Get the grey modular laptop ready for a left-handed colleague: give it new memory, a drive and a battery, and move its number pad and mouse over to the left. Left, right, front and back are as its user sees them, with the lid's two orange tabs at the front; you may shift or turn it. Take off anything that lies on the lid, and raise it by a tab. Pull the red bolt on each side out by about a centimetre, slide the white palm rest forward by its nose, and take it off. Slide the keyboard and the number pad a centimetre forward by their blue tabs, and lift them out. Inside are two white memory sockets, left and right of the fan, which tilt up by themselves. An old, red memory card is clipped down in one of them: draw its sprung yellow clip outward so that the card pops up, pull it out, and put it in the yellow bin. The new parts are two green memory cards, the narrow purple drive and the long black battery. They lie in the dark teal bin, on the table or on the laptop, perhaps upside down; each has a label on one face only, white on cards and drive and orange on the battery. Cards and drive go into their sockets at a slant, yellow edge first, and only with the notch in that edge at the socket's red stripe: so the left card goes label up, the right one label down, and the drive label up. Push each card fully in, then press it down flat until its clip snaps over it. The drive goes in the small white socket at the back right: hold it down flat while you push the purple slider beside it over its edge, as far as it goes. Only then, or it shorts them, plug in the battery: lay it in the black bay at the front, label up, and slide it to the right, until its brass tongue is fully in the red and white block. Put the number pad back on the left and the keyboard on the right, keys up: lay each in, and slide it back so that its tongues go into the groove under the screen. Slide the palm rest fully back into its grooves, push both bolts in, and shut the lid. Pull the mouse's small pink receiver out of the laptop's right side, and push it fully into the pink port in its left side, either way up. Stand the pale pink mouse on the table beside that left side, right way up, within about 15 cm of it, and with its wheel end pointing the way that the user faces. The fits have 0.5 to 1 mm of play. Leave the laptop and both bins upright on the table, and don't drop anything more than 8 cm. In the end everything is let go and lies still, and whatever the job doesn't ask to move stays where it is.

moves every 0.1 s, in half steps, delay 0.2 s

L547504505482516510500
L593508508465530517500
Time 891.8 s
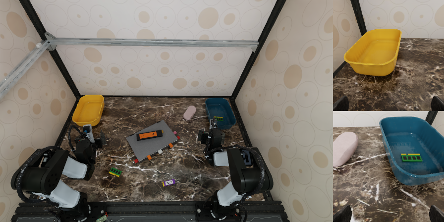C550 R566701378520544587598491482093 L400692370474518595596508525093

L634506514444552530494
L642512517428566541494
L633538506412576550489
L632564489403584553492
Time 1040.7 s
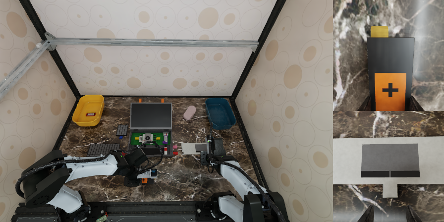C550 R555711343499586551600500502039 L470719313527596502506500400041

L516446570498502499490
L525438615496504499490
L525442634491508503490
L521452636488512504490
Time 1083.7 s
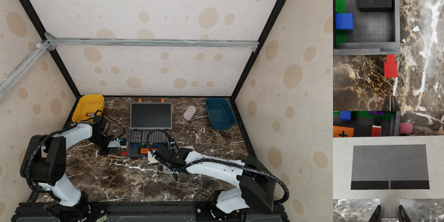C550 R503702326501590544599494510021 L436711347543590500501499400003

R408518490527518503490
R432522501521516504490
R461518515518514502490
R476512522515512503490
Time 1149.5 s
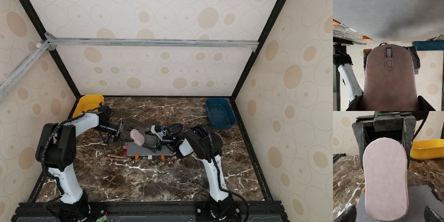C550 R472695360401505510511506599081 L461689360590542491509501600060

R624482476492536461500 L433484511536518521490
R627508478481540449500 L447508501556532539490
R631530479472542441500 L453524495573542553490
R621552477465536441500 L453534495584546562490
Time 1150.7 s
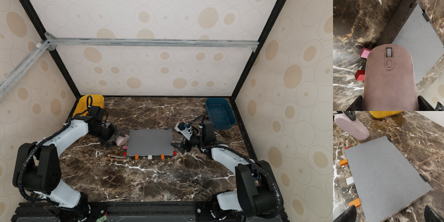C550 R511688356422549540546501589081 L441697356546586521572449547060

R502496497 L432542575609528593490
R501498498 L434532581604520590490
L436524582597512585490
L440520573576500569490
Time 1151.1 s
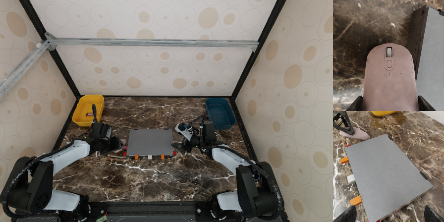C550 R512688355423549540546501589081 L435709356523583551594468509060

L446516560557494555490
L456508548541490536490
L464508536528488526490
L472510527520490518490
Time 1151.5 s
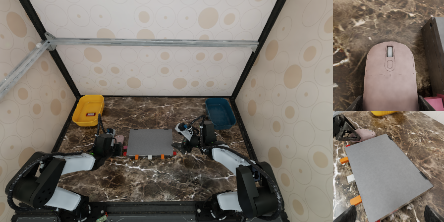C550 R512688355423549540546501589081 L430715362507569572600492498060

L476514522515490514490
L477512516511490512490
L479510510507492512490
L480508506505492511490
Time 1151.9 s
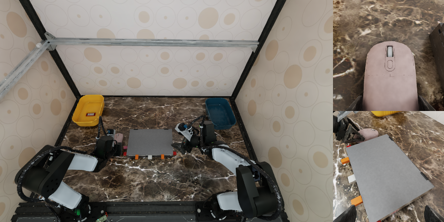C550 R512688355422549540546501589081 L430717365504564576600495499060

L480508506502492511490
L480508506502492511490
L481508504502492511490
L482508502501492510490
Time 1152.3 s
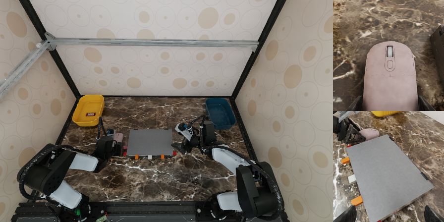C550 R512688355422549540546501589081 L429717365504564577600495499060

L484508499500494507490
L487508498498496506490
L491506496
L496506495
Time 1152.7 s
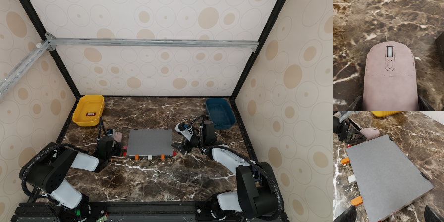C550 R512688355422548540546501589081 L428717366500562578600499501060

L497506493
L499506494
L499506494
L499506494
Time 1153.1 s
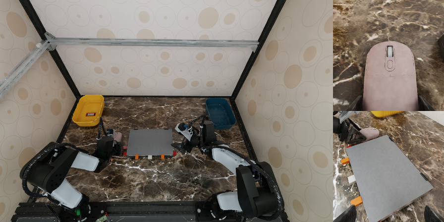C550 R512688355422548540546501589081 L427717366499562578600500502060

L498506496
L499506494
L499506494
L499506494
L498506496
L499506494
L501506496
L501506496
L499506494
L498506496
L498504496497500501514
L501502496
L501498498500500500510
L506486509
L504464505
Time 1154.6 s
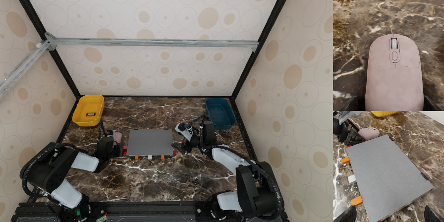C550 R512688355422548540546501589081 L426719364497565576600501503072

L504444501
L504424501507502497500
L508406510512502496500
L512396510516502494500
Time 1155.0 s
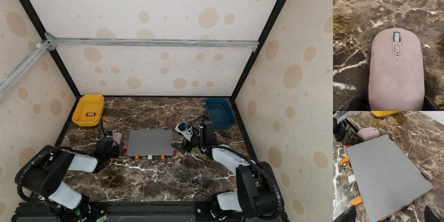C550 R512688355422548540546501589081 L425717361496569573600503503072

L515388510519502493500
L517378492522500493500
L513372473523500491500
L509378468521498490500
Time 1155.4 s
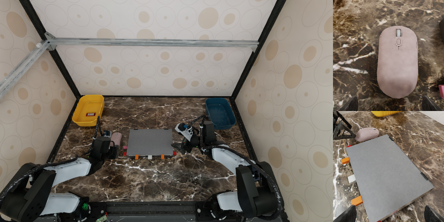C550 R512688355422548540546501589081 L425709355496570571600504501072

L505390470520496492500
L505420492514496493500
L508434510516496494500
L508440527520496492500
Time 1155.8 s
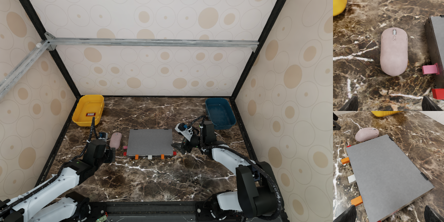C550 R512688355422548540546501589081 L425699346498569573600503500072

L515434536524496489500
L519430541528498487500
L521426545529498485500
L519432541528498487500
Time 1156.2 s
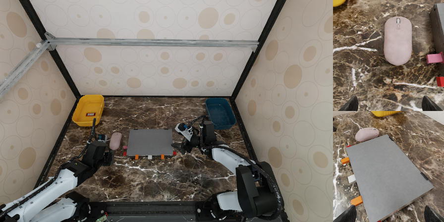C550 R512688355422548540546501589081 L423700344495572569600506501072

L516446534524498489500
L511466524517500492500
L507480514511500495500
L503488509507500497500
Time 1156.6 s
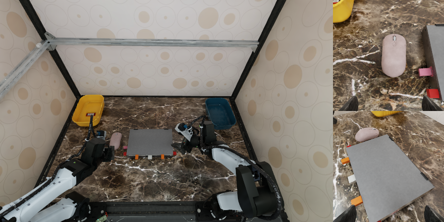C550 R512688355422548540546501589081 L425693348497565576600502502072

L502494504
hold
hold
hold
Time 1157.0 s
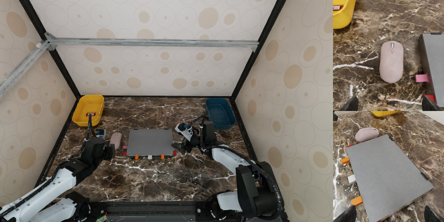C550 R512688355422548540546501589081 L426691349498563578600500502072

hold
L508516505483522518500
L516530513470544538500
L521540516457570551485
L522554507445588557485
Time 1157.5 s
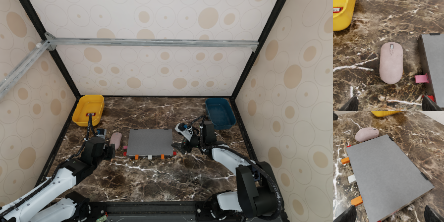C550 R512688355422548540546501589081 L427690351499564577600505497072

L522560495440602554474
L528552490440612547481
L530556484440620537472
L528560475438626529481
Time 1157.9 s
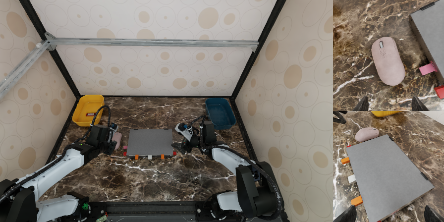C550 R512688355422548540546501589081 L429696357505582558586527456040

L529562471441630514475
L533560469444632501484
L538562468452616490493
L541562467457600481500
